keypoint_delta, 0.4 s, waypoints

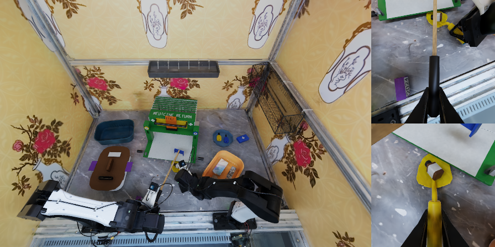R -2 870 333, -28 79 54, 90 1 44, 23. L -138 792 186, 20 83 53, 93 0 -36, 18. Camera 895, 1 77 64, 100 -1 0

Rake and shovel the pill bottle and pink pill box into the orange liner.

R500500500520500510479499489 L501499500483497512516497499
